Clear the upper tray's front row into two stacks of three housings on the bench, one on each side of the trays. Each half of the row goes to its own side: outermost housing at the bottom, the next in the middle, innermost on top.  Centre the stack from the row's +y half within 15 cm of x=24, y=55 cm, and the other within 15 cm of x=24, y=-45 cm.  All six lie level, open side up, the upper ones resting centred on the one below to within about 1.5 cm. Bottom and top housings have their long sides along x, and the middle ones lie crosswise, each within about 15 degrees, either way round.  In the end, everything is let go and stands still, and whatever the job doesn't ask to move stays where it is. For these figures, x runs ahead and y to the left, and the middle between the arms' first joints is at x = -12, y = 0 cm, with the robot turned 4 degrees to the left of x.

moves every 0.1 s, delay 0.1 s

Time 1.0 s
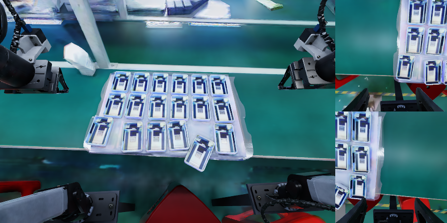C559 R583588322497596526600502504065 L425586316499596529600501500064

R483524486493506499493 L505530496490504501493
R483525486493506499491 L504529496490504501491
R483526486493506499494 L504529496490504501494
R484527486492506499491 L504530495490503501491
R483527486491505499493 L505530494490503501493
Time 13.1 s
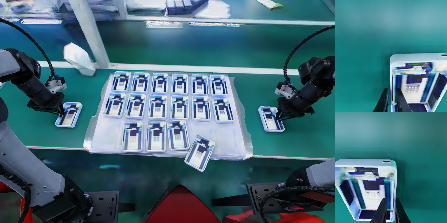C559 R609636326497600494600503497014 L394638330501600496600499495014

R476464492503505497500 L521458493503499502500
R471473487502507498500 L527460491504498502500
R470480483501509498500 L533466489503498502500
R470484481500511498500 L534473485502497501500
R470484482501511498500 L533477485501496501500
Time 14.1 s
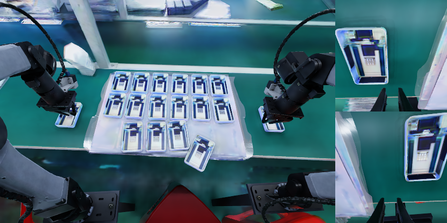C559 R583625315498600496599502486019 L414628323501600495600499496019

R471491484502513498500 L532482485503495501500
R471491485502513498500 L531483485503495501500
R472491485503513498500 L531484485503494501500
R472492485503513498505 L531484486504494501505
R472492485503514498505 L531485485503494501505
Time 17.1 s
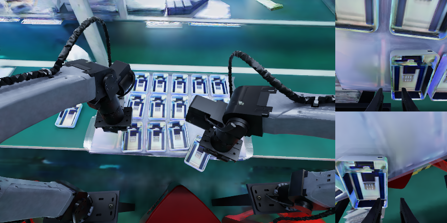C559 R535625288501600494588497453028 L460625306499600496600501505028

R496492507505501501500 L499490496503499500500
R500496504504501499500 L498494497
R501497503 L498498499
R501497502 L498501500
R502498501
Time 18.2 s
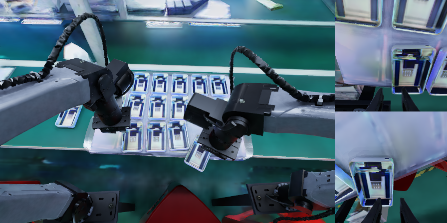C559 R534623289501600498588499452028 L460623304499600498600501506028

R505515500 L499515501
R504517500 L501514504
R501515502 L502512507
R501515502 L502513506
R501512502 L502510506
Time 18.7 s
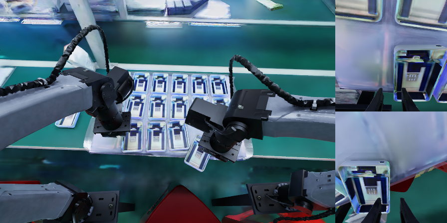C559 R535627289501600498588499452028 L459628303499600497600501506028

R501512502 L502509506
R501513502 L502509506
R502516501 L501511505
R502516501 L501511504
R502514501 L501508504
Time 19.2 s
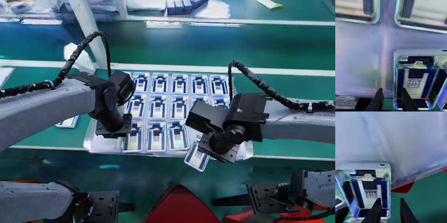C559 R535630289499600499588500452028 L459631303499600497600501506028

R502511501 L501505505
R502510501 L502503505
R503510501 L501503504
R503510500 L501503503
R504510500 L501503503
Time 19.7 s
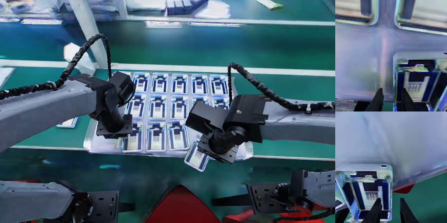C559 R534630289499600499587501452028 L460632304499600498600501506028

R504509500 L500502503
R502505500 L500501502
R500502501
hold
hold
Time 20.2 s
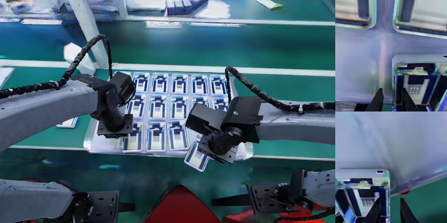C559 R535632289500600499588499452028 L460633304499600498600501506028

hold
hold
R500500499499500501472 L500500500500499500472
R500500499499500501472 L500500500500499500472
R500500499499500501490 L500500500500499500490
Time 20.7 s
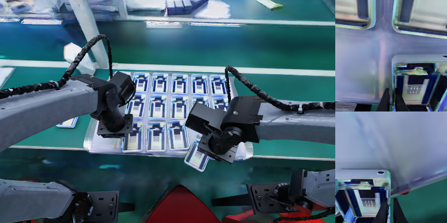C559 R535633289500600499588499452001 L460633304499600498600501506002

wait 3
R500488499 L500488500
R500476499 L500475500
R507468503 L492468503
R511463509 L485464507
R520470515501504501499 L476474506501493500499
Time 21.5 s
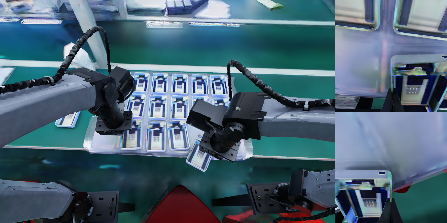C559 R537628291500600497587499451002 L458627306499600498600501508002

R526480517501507500499 L474483504500489500499
R530488518500512499499 L475490504499484500499
R530492518500514500499 L476491506500480500499
R532494517500516499499 L478491509501477500499
R532494516501516500499 L478492510502475500499
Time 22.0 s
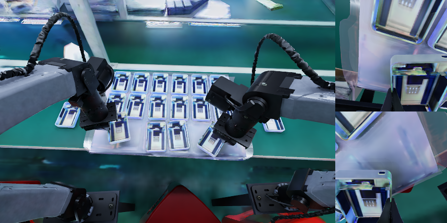C559 R548624299499600497577499436002 L447624308500600497595501530002

R531494516501516500499 L478493510501474500499
R531494515501516500499 L477494510501473500499
R531495515501516500499 L477494510501473500499
R531495515501516500499 L478494510501472500499
R531495514501517500499 L478495511501472500499
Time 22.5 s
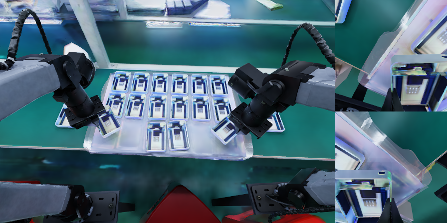C559 R562624307498600497558499419002 L437624311500600498579501561002

R531494514501517500499 L478495511501472500499
R532494513501516500499 L477495511501472500499
R532495513501516500499 L477494511501472500499
R530495511501515500499 L479494511501474500499
R525495510501513500499 L482495510501477500499
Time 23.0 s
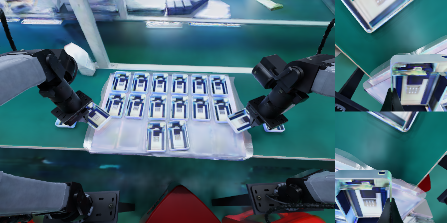C559 R576624313498600498536499407002 L427624315501600498553502585002

R520495509501510499499 L485495508501481500499
R511495506501506499499 L491495506501487500499
R509494506501505499499 L493495506501489500499
R510495507501505499499 L494495506501490500499
R511495508501506499499 L493495506501490500499
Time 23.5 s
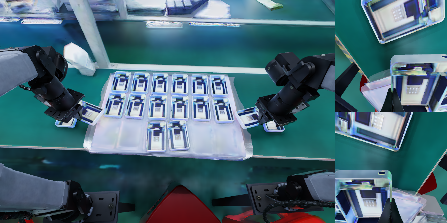C559 R582624314498600498525499403002 L423624316501600498537502593002

R510494508501505499499 L493495505501491500499
R509494508501505499499 L494495505501492500499
R509493509502505500499 L494495505501492500499
R509493509502505499499 L494495505501492500499
R506493509502503499499 L495495505501494500499
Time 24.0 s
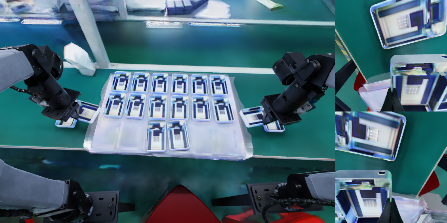C559 R586624315498600497518498402002 L420624317501600498528502596002

R502493508 L497495504501496500499
R501493508 L499495503
R501492507 L500495503
R501492507 L500495503
R501493507 L500495503
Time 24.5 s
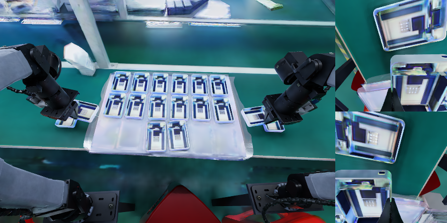C559 R586624315497600498517498401002 L420624317501600498525501597002

R501494506 L500496502
R501497502 L501498500
hold
hold
hold
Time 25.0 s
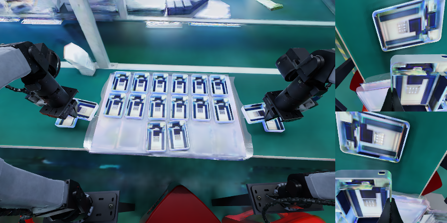C559 R587623317498600499517499401002 L420623318501600499524501597002

hold
hold
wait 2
R512503502500504501499 L489503503500497500499
R524506503500507500499 L477506506500493500499
R533509505500510500499 L468509508500490500499
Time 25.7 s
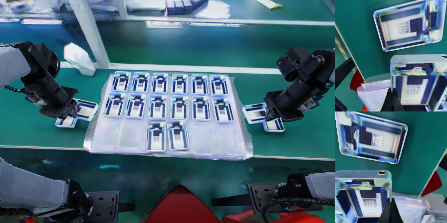C559 R590623317498600498512499401002 L417623318501600498521502598002

R535510506501509500499 L465510510500490500499
R531513506501507500499 L468511511502492501499
R527514506501505500499 L472512511502493501499
R521514505501503500499 L478511509502495501499
R515515504 L483512508502497501499
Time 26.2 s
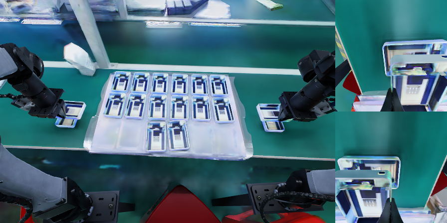C559 R603626319498600498497498400002 L406628320503600496507504600002

R510515502501500500499 L488511508503498501499
R507516501 L490511507503498501499
R504514499 L493509505
R503513498 L496510503
R501513498 L498511501
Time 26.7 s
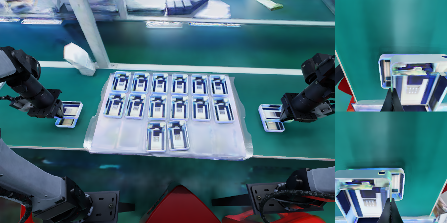C559 R606630320498600499495499400002 L402630322502600498504502600002

R501514497 L499513500
R501516497 L499516498
R501514497 L499516498
R501511497 L499512498
R500508498 L499509498
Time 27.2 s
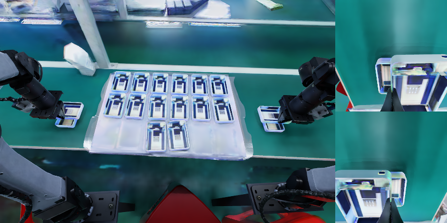C559 R606633320498600499496499400002 L402633322501600498504502600002

R500507498 L499507498
R500507497 L500507497
R500506496 L500507497
R500503498 L500507496
L500505497
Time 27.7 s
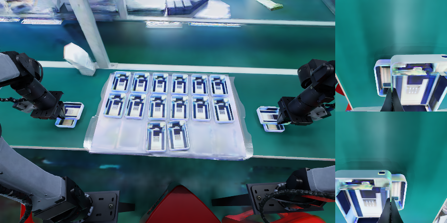C559 R606634319498600499497499400002 L402634322501600499504501600002

L500503499
R500501499 L500502500
L500502500
R500501499 L500502500
R500501499
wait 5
R500489499500501500514 L500489500500500500514
R500477499500501500514 L500477500499500500514
R493468498500500500511 L507468498499501500511
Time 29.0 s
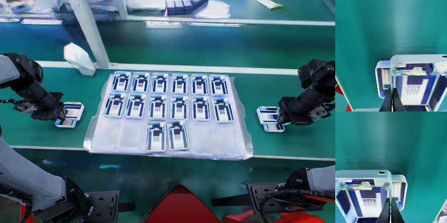C559 R606634319498600498497498400014 L402634322502600498504502600014

R487460500 L513461497500502501500
R478465501503491500500 L525466493500509501500
R470474498502484500500 L534470491501515501500
R467483495500479501500 L538476490501520501500
R467487495500476501500 L539484486500522500500
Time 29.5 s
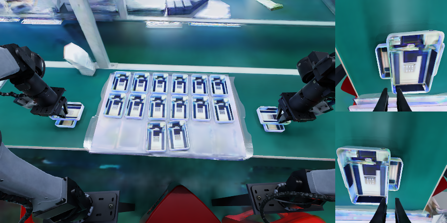C559 R598626318498600498510498400014 L410627321501600499516501599014

R467488495501474501500 L538487486499523500500
R466489495501473501500 L538487487500523500500
R465490494501473501505 L538486489501523501505
R466491494501474501505 L537486488501523501505
R466492493501474501500 L537487488501523501500
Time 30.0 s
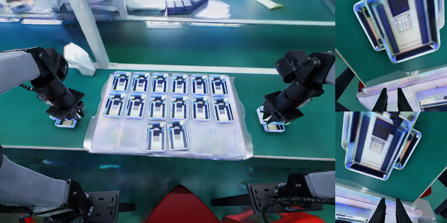C559 R585625317499600497542498409019 L425627318501600497544502590019

R466491493501474501500 L536488488501523500500
R466491494501473501500 L535488488501523500500
R466491494501473501500 L535487488501522500500
R467491495501473501500 L536487488501522500500
R466490497501473501500 L536488487501522500500
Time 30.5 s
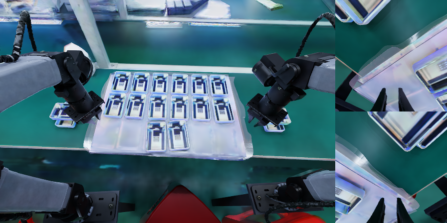C559 R572625314499600497570498429019 L440626315501600497569501572019

R465490498501474501506 L536488486501522500505
R464490500501474501506 L535488486501522500505
R464490500501473502500 L535488487501522500500
R465490500501473502500 L534488487501522500500
R464490499501473502500 L534488488501522500500
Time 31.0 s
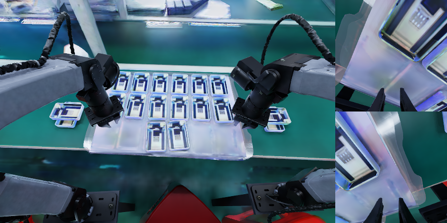C559 R559625312500600496590498456024 L455626312500600497587501548023

R463490498501473502500 L534488489501522500500
R462490498501473502500 L535488490501522500500
R463490498501473502500 L536488492501522500500
R473490499501480502500 L525488496501516500500
R475490499501482502505 L522488496501514500506
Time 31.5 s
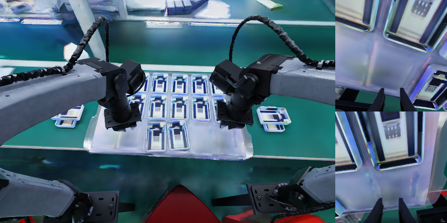C559 R546625310501600496599499487024 L469626307499600497598501521023

R477491499501483502505 L520488496501513500506
R474491499501482502500 L522488496501514500500
R479491500501487502500 L517489497501511500500
R481491500501490502500 L513489498501507500500
R482490500501493502500 L512489498501505500500
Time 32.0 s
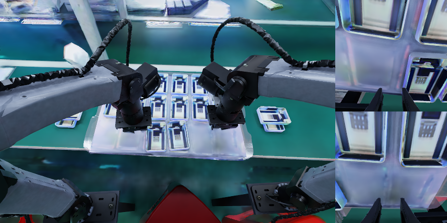C559 R541625310501600496600499503028 L475626306499600497600501508029

R482490500500494502500 L513488498501504500500
R482491499500495501500 L514488498501504500500
R484491499500496501500 L512488498
R484491498500496501500 L511489498501502500500
R484491498501496502500 L511489498
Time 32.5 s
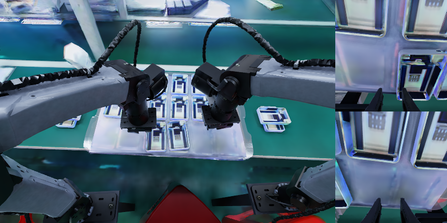C559 R537625309502600496600499508028 L479626306499600497600501503029

R486491499501497502500 L509489498
R489491500501498502500 L506488499
R490491501 L504488500
R491491501 L503488500
R491491501 L503488500
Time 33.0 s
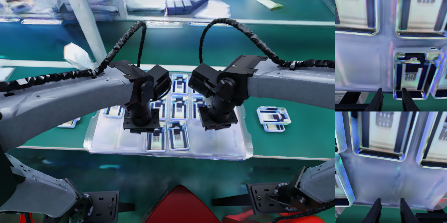C559 R536625309502600496599499510028 L480626305499600497600501502029

R491491501 L503489500
R492493500 L502491500
R496496499 L500494499
R499499498 L499496499
L499497500
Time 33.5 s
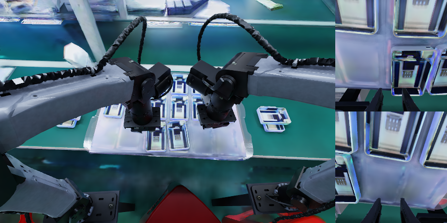C559 R533623309500600498599500512028 L481624305499600497600502503029

L500497501
L501498501
L501498501
L501498501
L501498501
L501498501
hold
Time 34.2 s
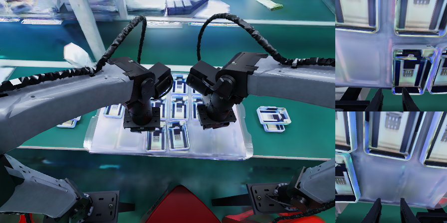C559 R533623309500600497599500511028 L481623305499600498600502503029

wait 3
L500508501
L500515501
L500517501
L498520499
L498520499
L497521499
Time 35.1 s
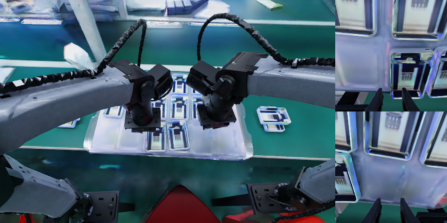C559 R533623309500600497599500511028 L481625306500600500600500503029

L497518498
L497518498
L497519498498501502500
L497522497497501502500
L496523496497501502500
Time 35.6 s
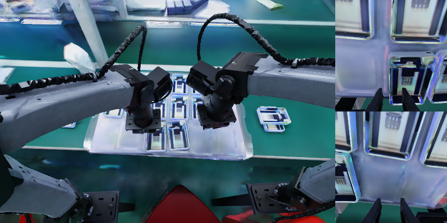C559 R533623309500600497599500511028 L482628306501600501600499503029

L496520497497501502500
L496516496497501502500
L497514497497501502500
L497514496496501503500
L496514496496501503500
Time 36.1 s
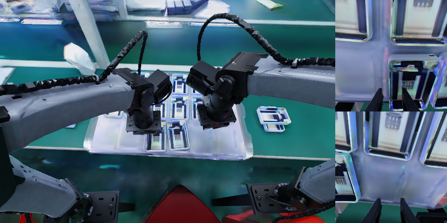C559 R533623309500600497599500511028 L482630306501600501600498503029

L496513496496501503500
L497510496497501502500
L497506497
L499503498
hold
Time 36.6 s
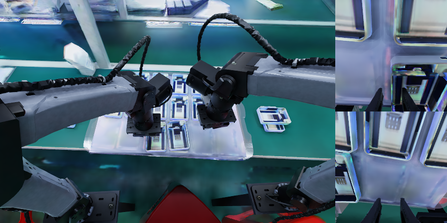C559 R533623309500600497599500511028 L481633305499600498600501502029

hold
hold
L500500500500500500471
L500500500500500500471
L500500500500500500489
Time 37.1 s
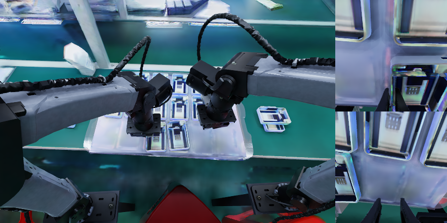C559 R533623309500600497599500511028 L481633305499600498600501502002

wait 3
L500488500
L500476500
L492468501
L485464504
L474471505
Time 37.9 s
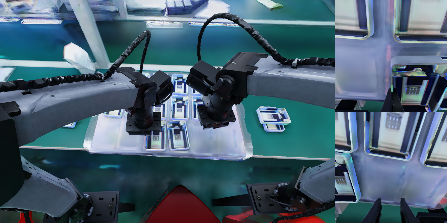C559 R533623309500600497599500511028 L480628306498600497600502502002

L466478506
R494500500 L464484506
R488501500 L463490505
R483501500 L463492504500504500499
R483502500 L463493504500505499499
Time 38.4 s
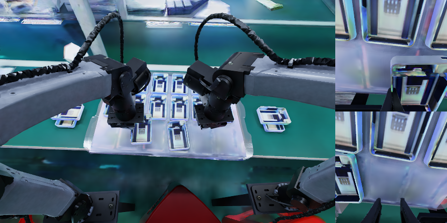C559 R530623309500600497599501512028 L466625309499600497600501504002

R484501500 L464492506501505499499
R484501500 L464492506501505499499
R484501499 L466492506502505499499
R484501499 L466493506502505499499
R485502499 L466493507502505499499
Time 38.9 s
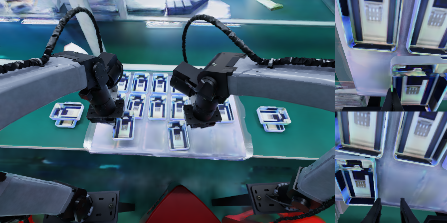C559 R522623310499600498599501513028 L451625313499600496600501503002

R486503498 L466492508502505499499
R489507498498502498500 L466492510502505499499
R491510497498502498500 L467492511502505499499
R496511497499502498500 L468492514502505499499
R499511498 L468493516502505500499
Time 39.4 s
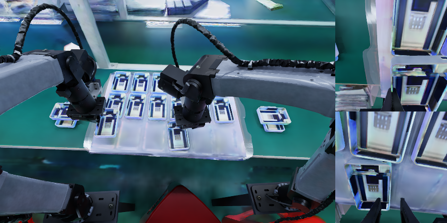C559 R516626309500600497599500512028 L436624315500600497600500502002

R500511499 L468493516502505500499
R502513499 L467493516502505500499
R504516498 L468492516502505500499
R505516497498501498500 L472492515502504500499
R505514497 L477493512501504500499
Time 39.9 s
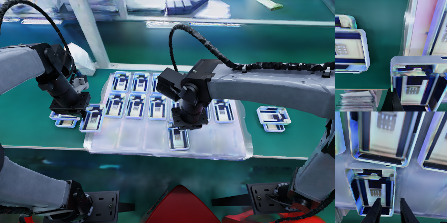C559 R515629310499600498599502511028 L423625321500600497600500499002

R505511497 L486493508501503500499
R505510497 L488493507501503500499
R506510497 L489493506
R506511497 L488493507
R507511496498501497500 L488493507
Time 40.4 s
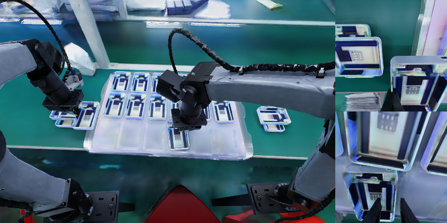C559 R514630310498600499599502511028 L418625323500600497600500496002

R507511496498501497500 L489493507
R507510496498501498500 L489493507
R507510496 L490493507
R506509496 L492493505
R506507497 L495493504
